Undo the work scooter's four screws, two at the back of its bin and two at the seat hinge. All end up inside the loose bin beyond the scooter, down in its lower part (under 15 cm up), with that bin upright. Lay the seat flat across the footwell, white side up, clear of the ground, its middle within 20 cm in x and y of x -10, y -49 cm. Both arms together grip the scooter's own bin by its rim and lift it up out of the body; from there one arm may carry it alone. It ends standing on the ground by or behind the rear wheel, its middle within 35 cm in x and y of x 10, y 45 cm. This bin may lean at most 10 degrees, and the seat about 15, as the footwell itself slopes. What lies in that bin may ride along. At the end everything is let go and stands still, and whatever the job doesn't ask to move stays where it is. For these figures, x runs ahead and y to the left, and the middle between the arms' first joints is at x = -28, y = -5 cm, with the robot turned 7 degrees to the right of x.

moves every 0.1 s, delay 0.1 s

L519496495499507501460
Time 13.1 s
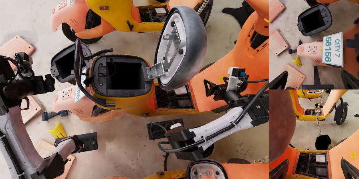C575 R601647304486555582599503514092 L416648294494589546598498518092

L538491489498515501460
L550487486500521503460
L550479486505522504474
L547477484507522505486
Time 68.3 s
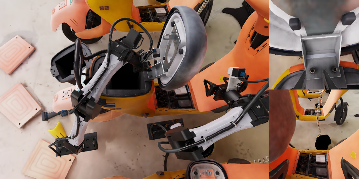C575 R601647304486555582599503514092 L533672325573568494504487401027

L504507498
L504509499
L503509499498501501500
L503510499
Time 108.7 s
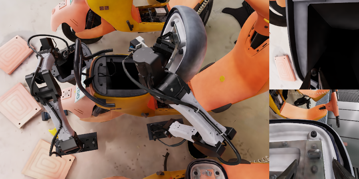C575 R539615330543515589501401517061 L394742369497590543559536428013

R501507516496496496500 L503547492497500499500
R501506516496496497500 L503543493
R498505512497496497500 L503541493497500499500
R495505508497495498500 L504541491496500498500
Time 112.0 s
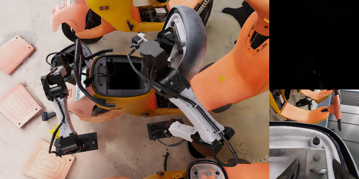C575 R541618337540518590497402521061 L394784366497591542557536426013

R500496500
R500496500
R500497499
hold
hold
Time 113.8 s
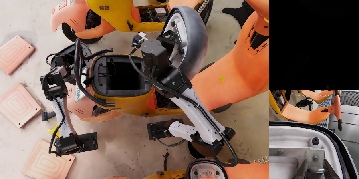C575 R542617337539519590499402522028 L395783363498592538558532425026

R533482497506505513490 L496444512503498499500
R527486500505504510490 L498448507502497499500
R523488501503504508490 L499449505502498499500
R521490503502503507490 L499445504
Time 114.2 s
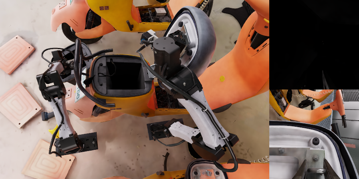C575 R549616336539523589510403521028 L394771366498592539558533425026

R518490503501503506490 L500441504
R514490502501503504490 L500441504503498500500
R511490500502503503490 L500451503502498499500
R509489499502502502490 L500458501
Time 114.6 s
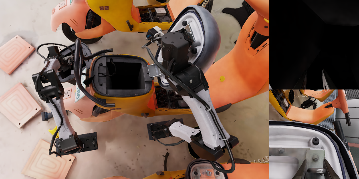C575 R553615338538528588515404524028 L394757367498592539558533426026

R508488498502502501490 L500462500
R507487498502502501490 L500460503503498500500
R506486497503502501490 L499458506504498500500
R506486496503502500490 L499460505504498500500
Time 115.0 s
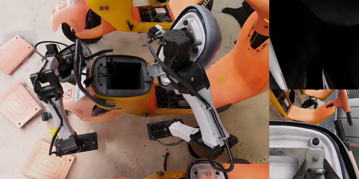C575 R554615339538529588517405525028 L394754366498593537559531425026

R505485496503501500490 L499465503503499500500
R505485496503501500490 L500467503503499500500
R505484495503501500490 L500467504504499500500
R505482495503501500490 L499468505504499500500
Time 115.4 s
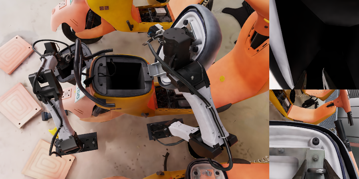C575 R554615339539530587517405525028 L394750366499593537559531425026

R504479495 L499471504504499500500
R504478495503500500490 L500474503503499500500
R504479493504500500490 L500475503503499500500
R505479492505500501490 L500475504503499500500
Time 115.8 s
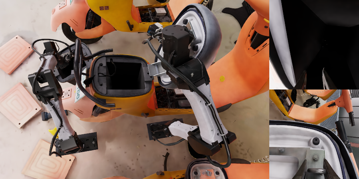C575 R553615340539532586516405528028 L394749366498593538559531425026

R505479491506500501490 L500475504503499500500
R505478491506500501490 L499474504504499500500
R505479491506500501490 L499474504504499500500
R505479491506500501490 L499474504504499500500
R505479491506500501490 L499474505504499500500
R505479491506500501490 L499474505504499500500
R505479491506500501490 L499474505504499500500
R505479491506500501490 L499474505504499500500
R505480492505500501490 L500474505504499500500
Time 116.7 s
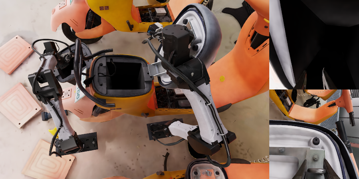C575 R553615340539532586516405528028 L394748366498593538559531425026

R506480492505501501490 L500477504503499500500
R506481492505501500490 L501487500
R505481492506501500490 L502497497
R505485493505501500490 L502500496
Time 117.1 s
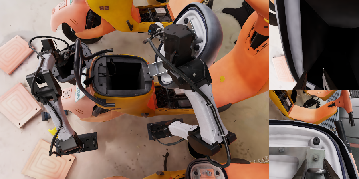C575 R553614340537533587517406528028 L394743368497591541558535427026

R507486494504503499490 L502499496
R508486494505504498490 L502499496
R510485493505505498490 L502499496
R510485493505505497490 L502499496
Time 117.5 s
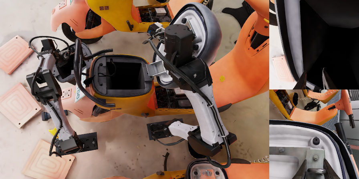C575 R552614340535533588518406529028 L394743368497591541558535427026

R510485493505505497490 L502499497
R510485493505505497490 L502499497
R510485493505505497490 L502499498
R510485493505505497490 L502498499
R510486494505505497490 L501498500
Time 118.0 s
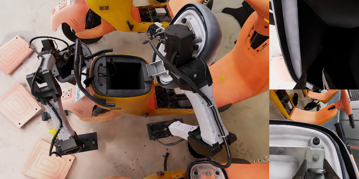C575 R552613340535533588518406528028 L394743367498592540559533427026

R510489494503505497490 L501497500
R509493496501504497490 L501497500
R506496498500503498490 L501497500
R504498499500502498490 L501497500
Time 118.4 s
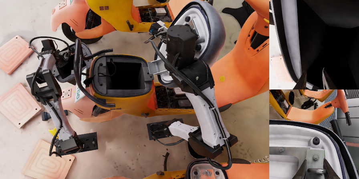C575 R554610338537529588518405524028 L394743367498592540559533427026

R504499499 L501497500
R504500499 L501498500
R506497494502504500490 L503485495499500498533
R508495488505506502490 L506472489498500497533
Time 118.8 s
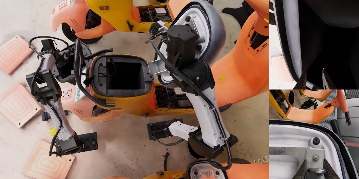C575 R554610338537529588518405524028 L394742366498592539559532426043

R510493483507507503490 L506460488498500497516
R510497485505507503490 L503465494
R512504486504509503490 L504468491500500498500
R511510488503510503490 L507473484497500496500
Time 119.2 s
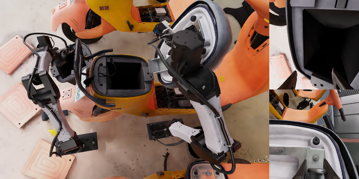C575 R556604333539523589523404515028 L396730363500593538560530426059

R511513488503510503490 L508471479496500495500
R508513492502509503490 L505476487499500497500
R511514493502510502490 L505474486500500496500
R514516493503512501490 L508475481499500495500
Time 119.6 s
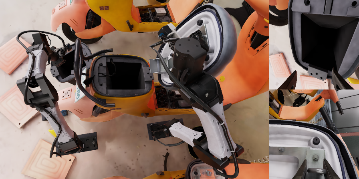C575 R560603327545519587528404507028 L399719357504594535561525425059

R516518491503513501490 L510472476498500494500
R513516494501511500490 L507477484500500496500
R513518497500512499490 L507476484501500495500
R514521499499513498490 L509477479500500494500
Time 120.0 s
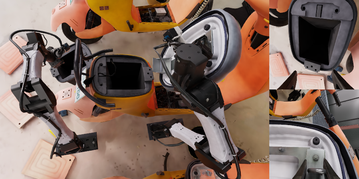C575 R565604323553516583529404500028 L401709350508594534562522425059

R516526501498514497490 L510474474499500493500
R512523503498511498490 L508478483500500495500
R514524503497512497490 L508478484501500495500
R516525503496513496490 L510480479500500495500
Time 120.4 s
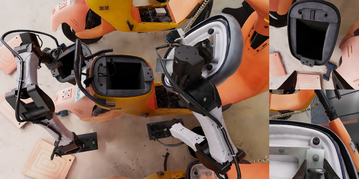C575 R568607322559515579528404497028 L404701344512593534563519425059

R518528504495514495490 L511477473499500494500
R515525504495512495490 L508480482501500495500
R514527505495512495490 L508479483502500495500
R515530505494513495490 L510480478501499495500
